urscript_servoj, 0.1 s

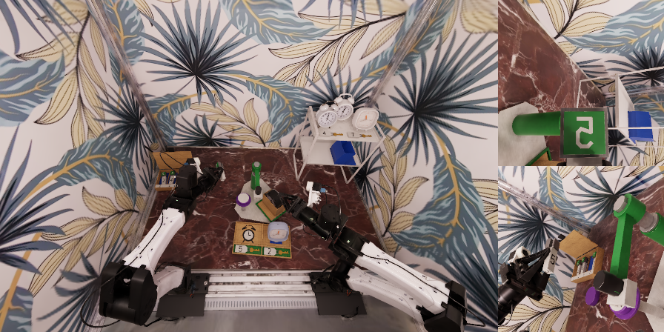R joints 46 45 32 5 5 59, 241 -84 272, 75 65 -16, 23 -47 -85, 61. L joints -11 67 47 1 20 -64, 373 170 253, 79 -51 -33, 8 -45 89, 20. Camera -94 68 887, 62 -3 -79, -1 -100 3
servoj([0.8087, 0.7812, 0.5524, 0.0876, 0.0875, 1.0358]) # right
rq_move(82) # right
servoj([-0.1950, 1.1765, 0.8249, 0.0157, 0.3474, -1.1105]) # left
rq_move(199) # left

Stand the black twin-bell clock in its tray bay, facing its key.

servoj([0.7070, 0.7948, 0.5117, -0.0217, -0.0438, 0.6407]) # right
rq_move(58) # right
servoj([-0.0107, 1.3443, 0.9585, -0.2321, 0.4569, -0.6730]) # left
rq_move(242) # left
